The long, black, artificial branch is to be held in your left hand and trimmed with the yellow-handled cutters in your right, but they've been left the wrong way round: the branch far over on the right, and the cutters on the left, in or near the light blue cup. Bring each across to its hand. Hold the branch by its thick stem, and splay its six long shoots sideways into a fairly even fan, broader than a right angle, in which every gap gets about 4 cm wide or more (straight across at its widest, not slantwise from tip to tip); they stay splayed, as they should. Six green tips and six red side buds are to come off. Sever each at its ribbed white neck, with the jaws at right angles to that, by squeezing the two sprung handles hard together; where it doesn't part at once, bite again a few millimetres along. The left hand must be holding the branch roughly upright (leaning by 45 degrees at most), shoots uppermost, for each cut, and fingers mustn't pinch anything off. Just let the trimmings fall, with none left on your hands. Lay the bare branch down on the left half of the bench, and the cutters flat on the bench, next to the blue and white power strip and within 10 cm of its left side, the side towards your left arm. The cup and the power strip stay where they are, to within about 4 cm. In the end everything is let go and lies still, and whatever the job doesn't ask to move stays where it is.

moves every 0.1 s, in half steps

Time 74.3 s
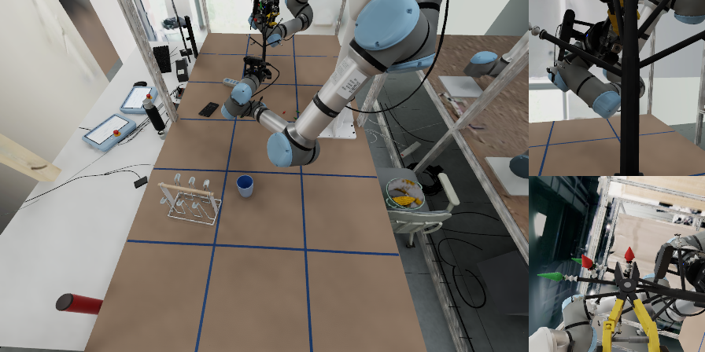C556 R508622561504491400475596491050 L496662529530517594595500469015

R479498488494498484493
R478498498489494469493
R474500505486492455490
R471502507483490445500
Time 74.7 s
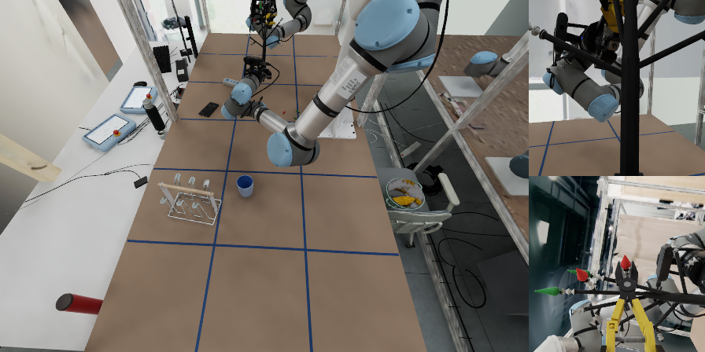C556 R505622560504487401486598487044 L496662529530517594595500469015

R467504509480490440500
R465508509480490436500
R465510509477490434500
R471510509480490442500
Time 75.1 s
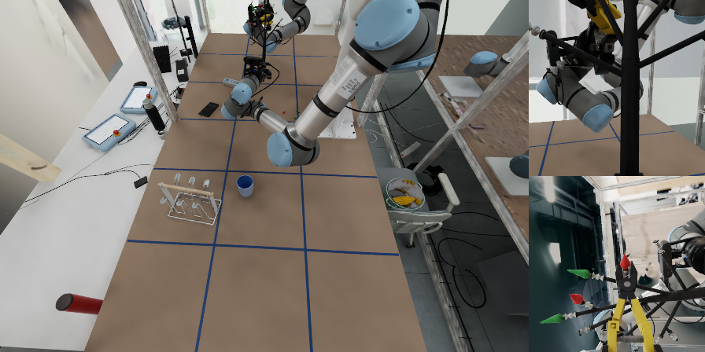C556 R501622561504478403512597478041 L496662529530517594595500469015

R475510507483492449500
R486508505491494469460
R494504505497496486460
R498502502500498496460
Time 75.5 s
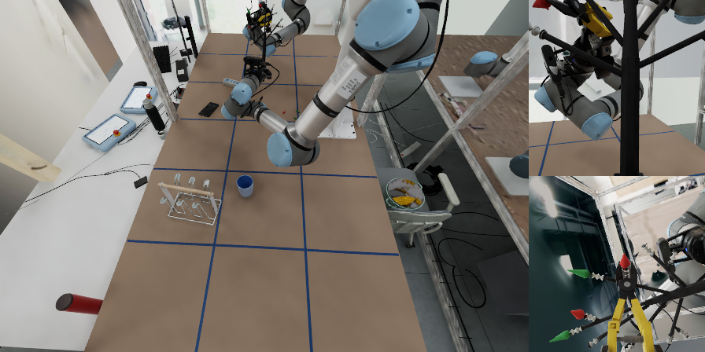C556 R499623562502472404528593474036 L496662529530517594595500469015

hold
R500500500500500502469
R500500500500500502469
R500500500500500500469
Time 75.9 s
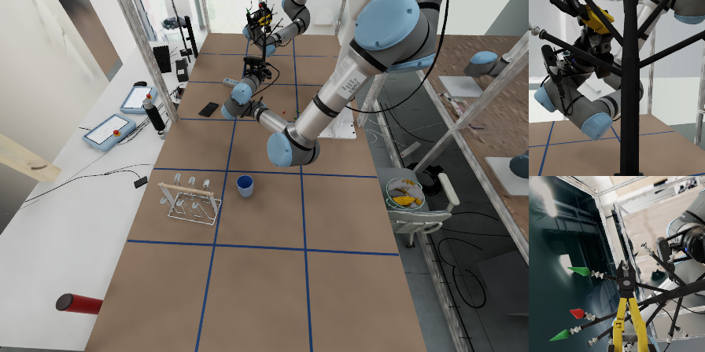C556 R499623562503473404527593474031 L496662529530517594595500469015

R500500502500500500514
R500500504500500500514
R500500502500500500519
R498500500500500500519
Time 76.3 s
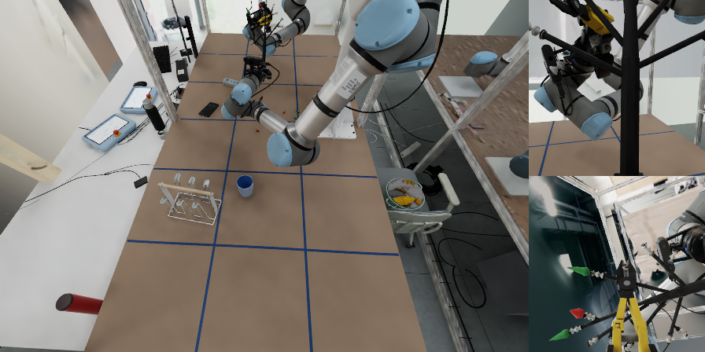C556 R499623562503473404527593474039 L496662529530517594595500469015

R505500510500500500518
R514502519500500500505
R523502534503500506500
R531502547505500514500
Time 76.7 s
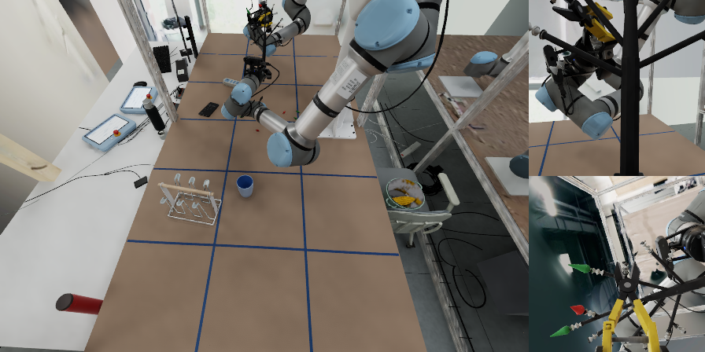C556 R500623564503473404526593475050 L496662529530517594595500469015

R523504546513500535500
R514504543519500554500
R501504534525498570500
R491504529530498581500
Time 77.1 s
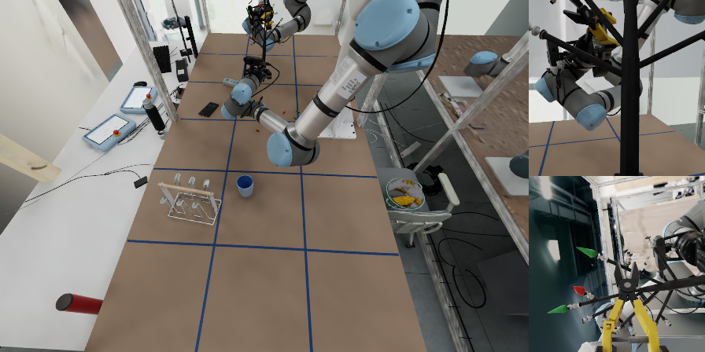C556 R503624569508481402508598482050 L496662529530517594595500469015

R482502522533496587500
R476502518535498589500
R471500517535498589500
R469496515535498591500
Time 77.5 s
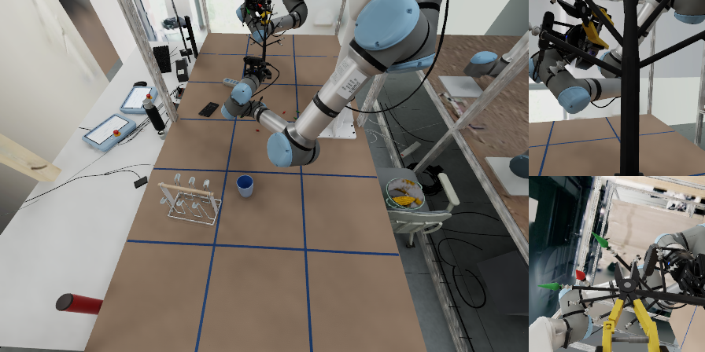C556 R500624571513499401471596496050 L496662529530517594595500469016

R465492511535496591500
R465488507535496591500
R468488505530496579500
R472488503525496566500
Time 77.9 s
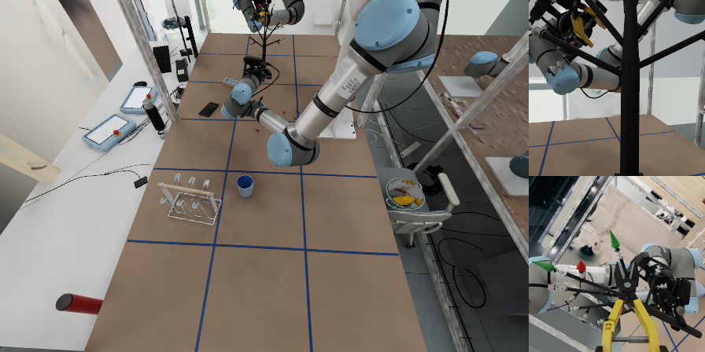C556 R496624572510518402438578508050 L496662529530517594595500469016

R482490502516498545500
R488492501511498529500
R494494501506500516500
R498496500503500508500
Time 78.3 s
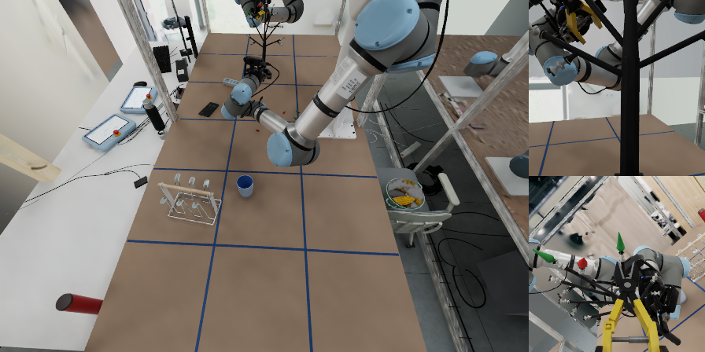C556 R494623573508525403427568511050 L496662529530517594595500469016

hold
hold
hold
hold
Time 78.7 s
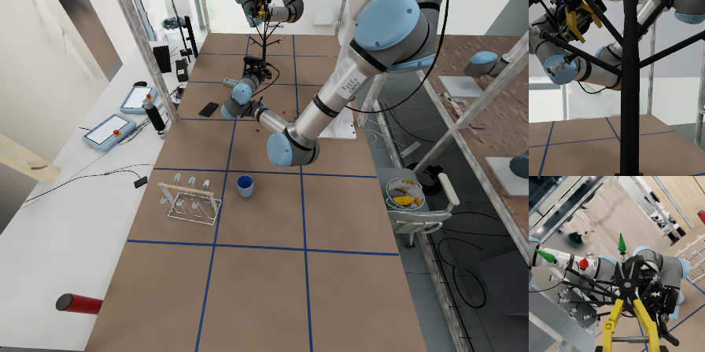C556 R494622572508525404426567511050 L496662529530517594595500469016

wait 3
R499496494500500502500
R497492488503502506500
R493488475503502508500
R490484461503502510500
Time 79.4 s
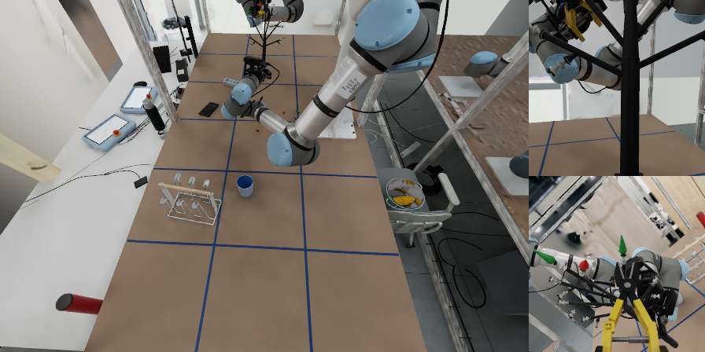C556 R493622571507526404425565513050 L496662529530517594595500469016

R490484457503500508500
R490486455503500506500
R493490469500500504460
R496494480500500502460
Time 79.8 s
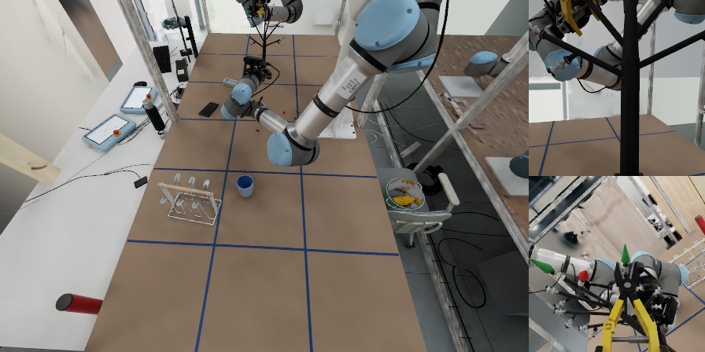C556 R492620567505527404424563514050 L496662529530517594595500469016

R499498490500500502460
R501500494
R502500496500498500461
R504500496500498500470
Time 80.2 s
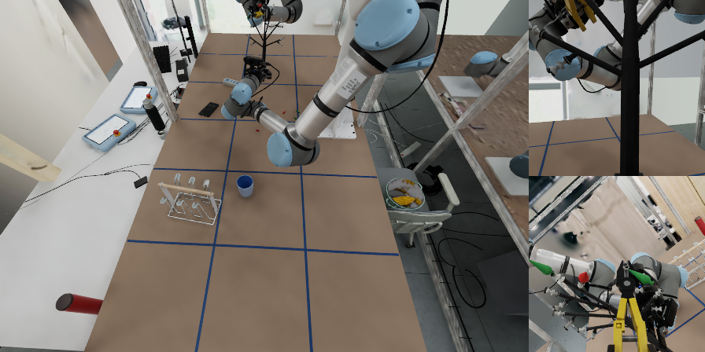C556 R492620567505527404424563514030 L496662529530517594595500469016

R504500496500498500470
R502502498500498500470
hold
hold
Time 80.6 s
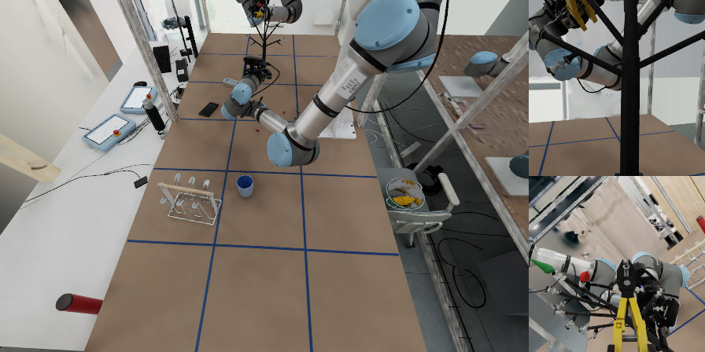C556 R492620566506527404423563513030 L496662529530517594595500469015

R500502500500500500514
R500500502500500500514
R500500500500502500520
R500500500500502500520
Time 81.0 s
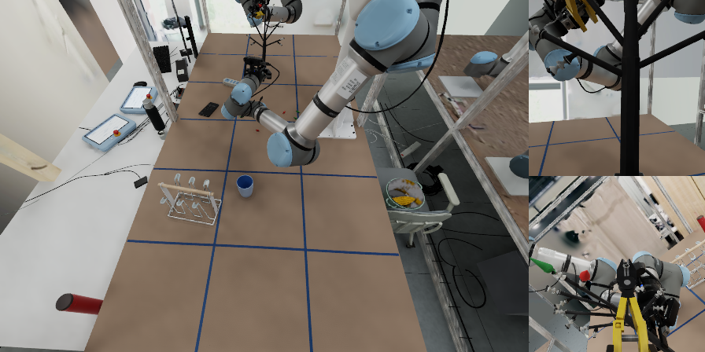C556 R492620566506527404423563513038 L496662529530517594595500469015

R503502510500502500518
R508504521500500500505
R526508538496502496500
R541510554491504493500
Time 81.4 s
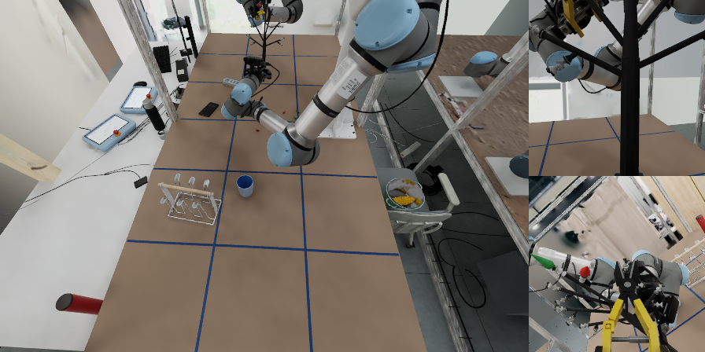C556 R493621568506527404424564513051 L496662529530517594595500469015

R571502547480510478500
R594496535468518465500
R613484507459522454500
R623476484453526446500
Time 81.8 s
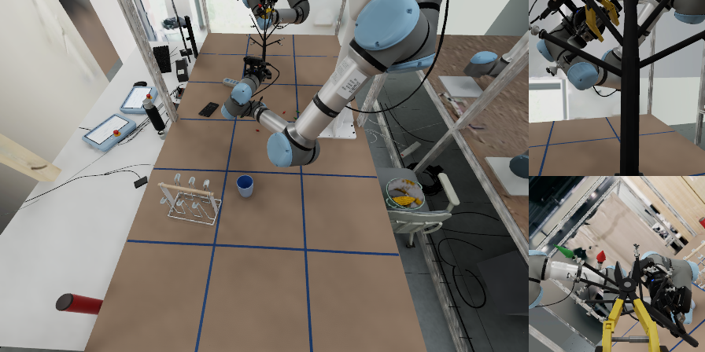C556 R503621572502515401433574510051 L496662529530517594595500469015

R606470470455524452500
R587470463462520458500
R558476472473514470500
R534484483484508481500
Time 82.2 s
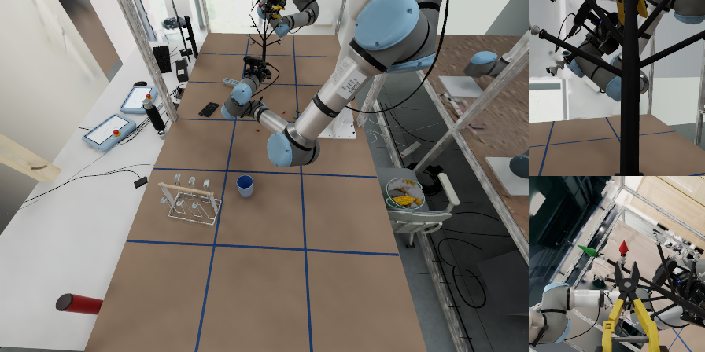C556 R515618568495499400448585502051 L496662529530517594595500469015

R519492490491504491500
R510496495495502494500
R504498498
hold
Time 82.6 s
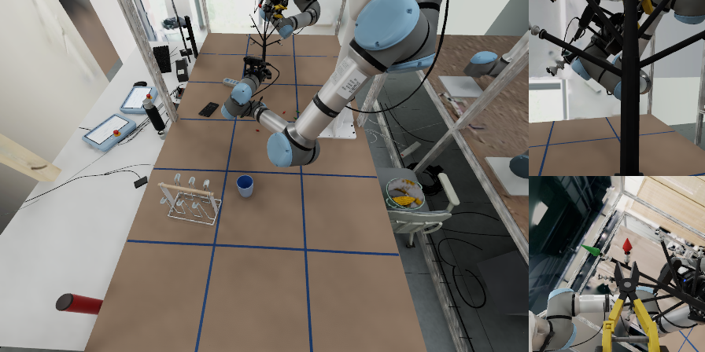C556 R516617567493496400451587500051 L496662529530517594595500469015

hold
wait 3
R495496494
R491494489
R480490478
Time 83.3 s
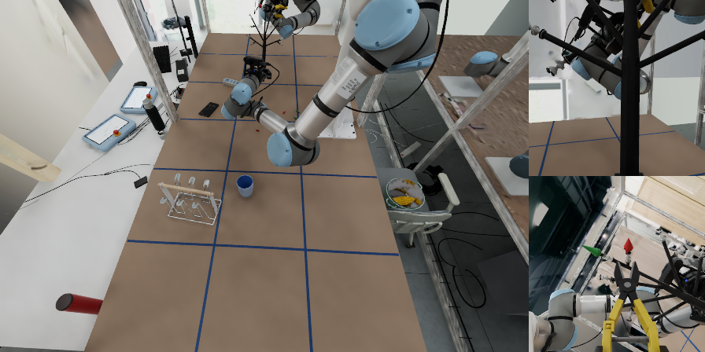C556 R516616567493496400451587500051 L496662529530517594595500469015

R471488467500500502500
R468486465
R469486467
R472490479497500494493
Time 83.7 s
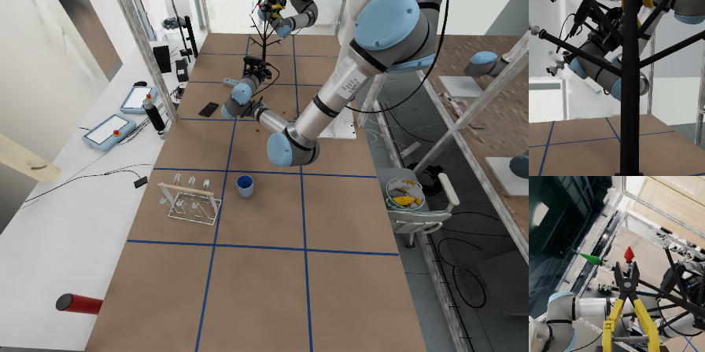C556 R513615563494496400451587500051 L496662529530517594595500469015

R477492490495498488493
R474494499491496473493
R471494507486494461490
R471496509486494459500
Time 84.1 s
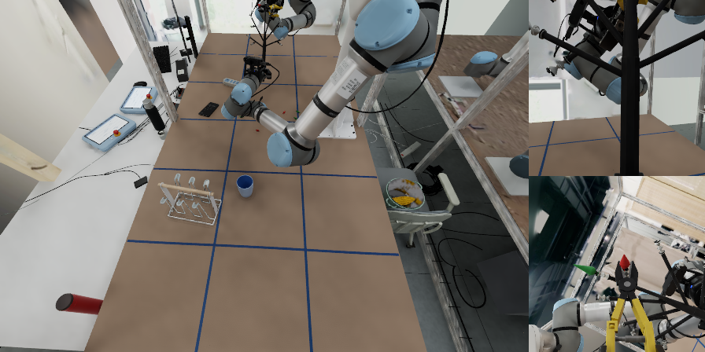C556 R510614562495493400459591496044 L496662529530517594595500469015

R471496509488494461500
R483498508494496477460
R492500505497498490460
R496500502500500498460
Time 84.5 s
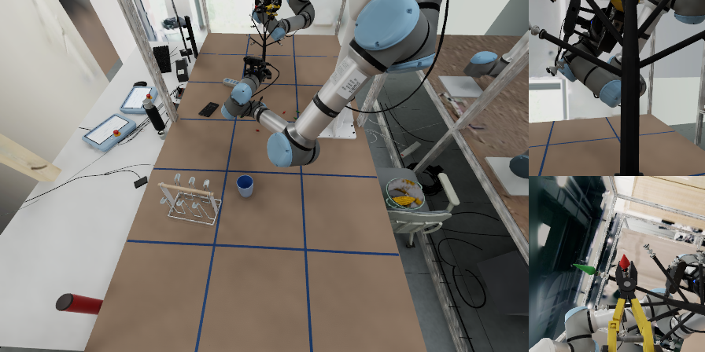C556 R508614563496490401471595492036 L496662529530517594595500469015

R498500502500500502460
R498500502500500502469
R498500502500500502469
R498500502500500502469
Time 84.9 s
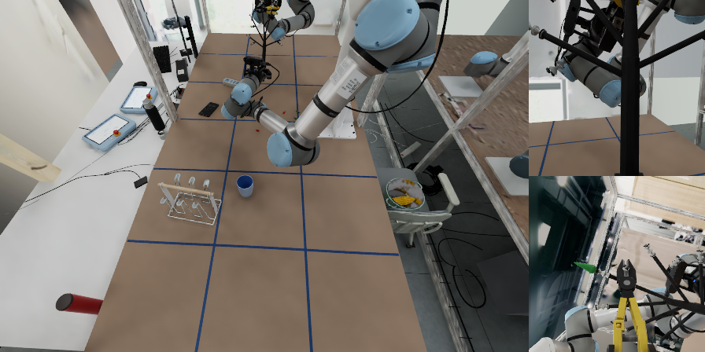C556 R508614563496490401470595492031 L496662529530517594595500469015

R498500502500500502514
R500500502500500500514
R500500500500500500519
R500500500500500500519
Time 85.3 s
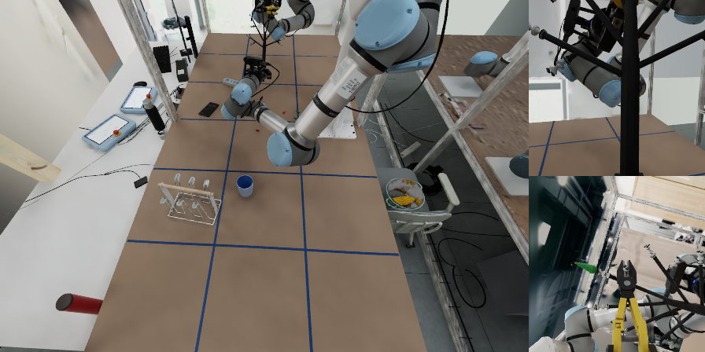C556 R508614563496490401470595492032 L496662529530517594595500469015

R507502507500500500518
R516506517500500500505
R525512532505502508500
R534514543508502517500
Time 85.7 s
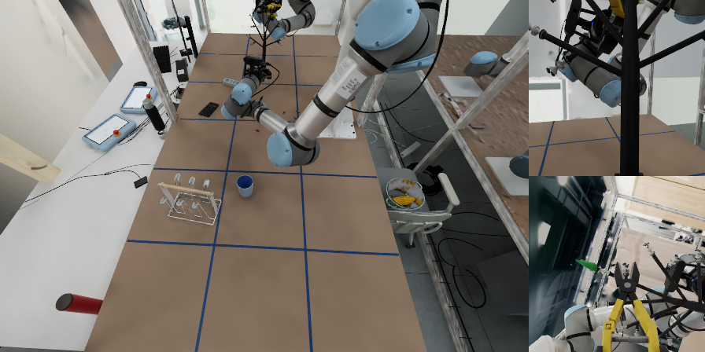C556 R509615565496491401469595492050 L496662529530517594595500469015

R524514544518502538500
R512514543528502556500
R497508534535502571500
R487504529540502582500
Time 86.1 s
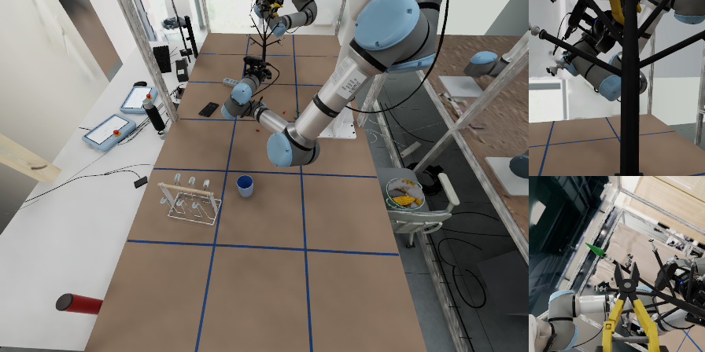C556 R511616570496500400450586502050 L496662529530517594595500469015

R478500524543502586500
R474496521543502590500
R471490517543502590500
R469484513543502592500
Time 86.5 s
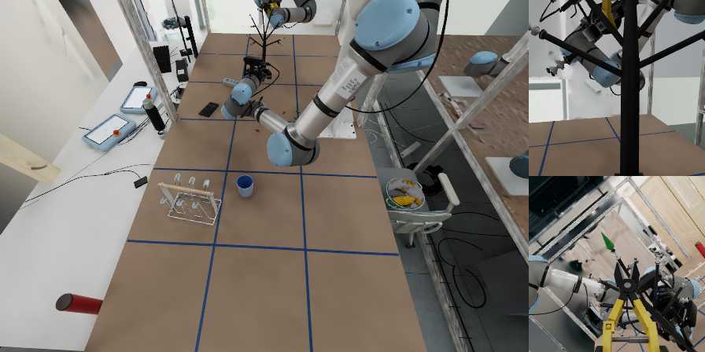C556 R508616573491515402422560516050 L496662529530517594595500469015

R473484509538502581500
R475484507533500569500
R484488504523500548500
R490492501515500529500
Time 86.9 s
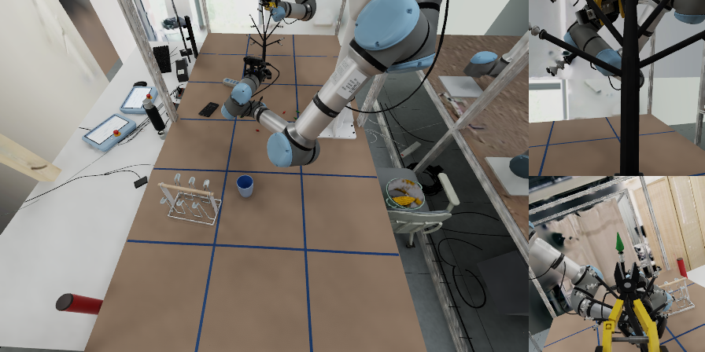C556 R504614574485525404408532523050 L496662529530517594595500469015

R496494500508500515500
R500496500505500508500
hold
hold
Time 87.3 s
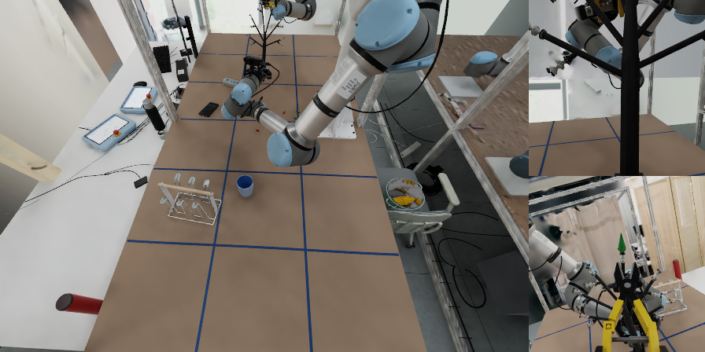C556 R504614574483527405407527524050 L496662529530517594595500469016

hold
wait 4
R497496494
R495492488500502502500
R492486475500502504500
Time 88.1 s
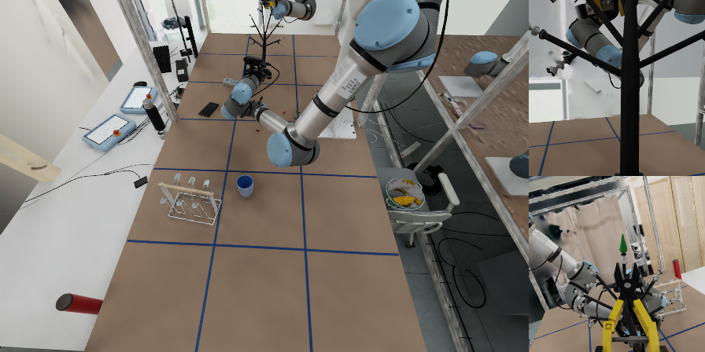C556 R504613573483527405407526524050 L496662529530517594595500469016

R490482461501502506500
R490482457501500506500
R488484457
R493490471500500502460
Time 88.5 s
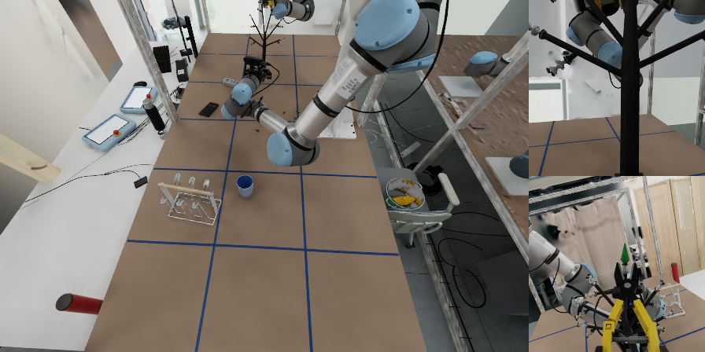C556 R503611569482527406406524525050 L496662529530517594595500469016

R496494484500500502460
R497500492500500500460
hold
R500500498500500500461
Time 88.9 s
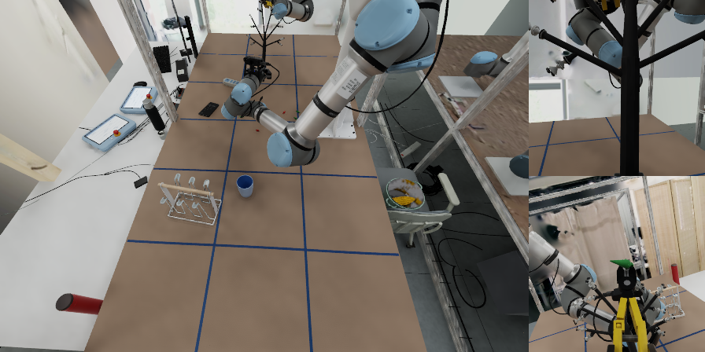C556 R502610568482527406406524525031 L496662529530517594595500469016

R500500498500500500470
R500500498500500500470
R500500498500500500470
R502502500500500500514
